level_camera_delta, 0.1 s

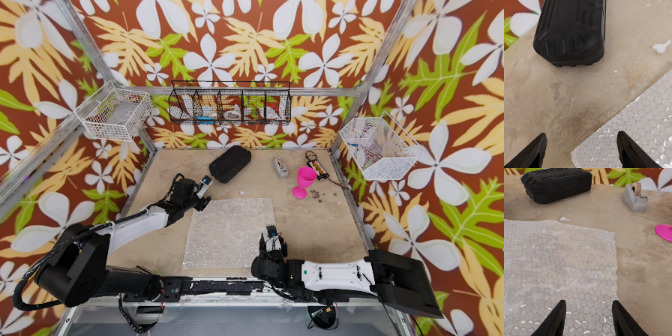R 67 716 228, -15 43 89, 98 -3 18, 42. L -226 701 413, 20 68 71, 79 32 -52, 68. Camera 796, 0 78 63, 100 0 0

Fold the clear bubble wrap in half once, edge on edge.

R506504476499506499482 L524512497482520514490
